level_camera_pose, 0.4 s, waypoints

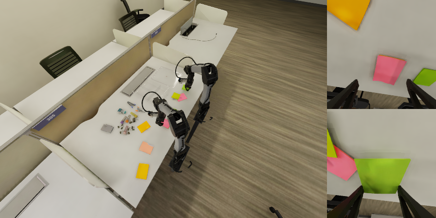R 257 967 882, 2 100 -3, 36 3 93, 70. L -18 949 490, 0 100 -2, 27 1 96, 92. Camera 1016, 0 84 54, 100 0 0
R564742471502600497536503593070 L495737373500600498527501596092

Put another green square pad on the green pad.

R545738434500600500545500589058 L477736372500600500478500598093
